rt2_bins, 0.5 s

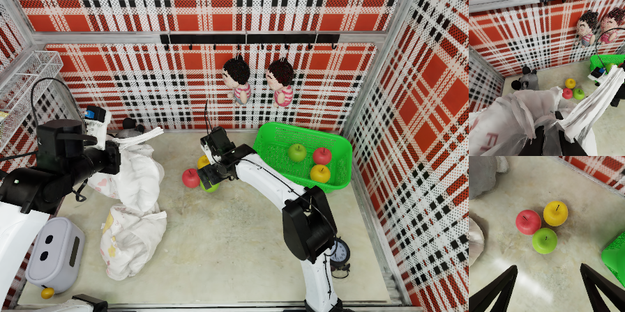R 426 -11 145, 45 28 -85, 55 -84 1, 91. L 338 228 374, 84 -15 -52, -19 -98 -1, 16. Camera -121 -64 889, 64 -1 -77, -1 -100 0

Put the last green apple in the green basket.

0 126 132 126 129 129 131 0 126 131 126 129 128 130 255
